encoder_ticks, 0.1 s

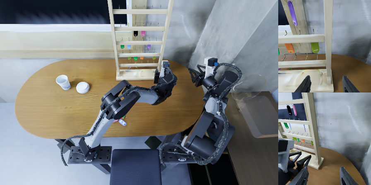R joints -34 72 39 24 -59 -5, 357 -295 262, 90 44 -8, 43 -90 -5, 52. L joints -54 129 83 35 -55 -8, 443 -149 159, 99 2 -11, 1 -100 -2, 52. Camera -172 5 835, 55 -3 -83, -1 -100 2
1666,2862,2488,2320,1372,1988,52,1434,3513,2989,2448,1424,1962,52

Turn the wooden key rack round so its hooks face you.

1664,2890,2466,2442,1350,2037,51,1440,3562,3011,2573,1413,2038,51
